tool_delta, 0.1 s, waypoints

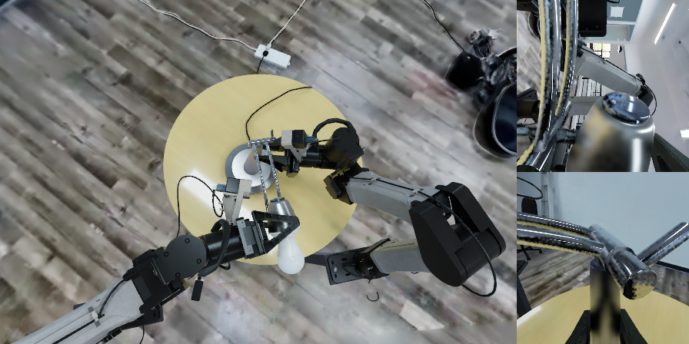R 53 590 224, -100 3 7, 6 -5 100, 27. L 94 488 43, 96 1 29, 0 -100 4, 89. Camera 775, 8 96 28, 100 -8 0

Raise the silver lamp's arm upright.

R500501499500500505473 L495549500492497513504
